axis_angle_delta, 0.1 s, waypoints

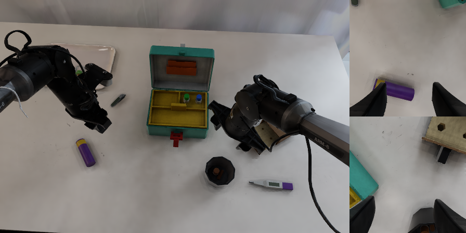R 304 -123 88, 13 4 -99, -66 -74 -11, 66. L 306 224 125, -2 -13 -99, -57 -82 12, 49. Camera 6 10 693, 50 2 -87, 5 -100 1

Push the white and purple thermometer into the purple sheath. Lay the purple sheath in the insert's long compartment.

right position: -1.9 -3.3 0.3; rotation: 0.38 0.00 -0.93 5.9; gripper: 6.5
left position: -0.9 0.5 -0.7; rotation: 0.21 -0.06 -0.98 11.8; gripper: 5.0
